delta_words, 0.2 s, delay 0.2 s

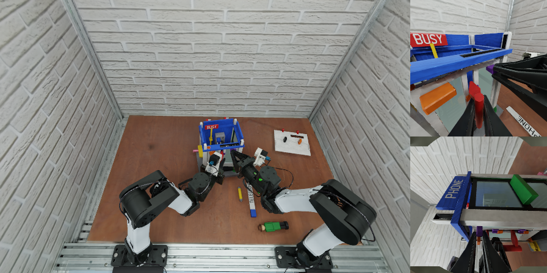R 124 699 465, -54 0 84, 2 100 1, 9. L 75 737 457, 51 3 86, 86 0 -51, 11. Camera 897, 1 78 62, 100 -1 0

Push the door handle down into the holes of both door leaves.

R right 0 tipaway 0 close 9 L down 1 open 15
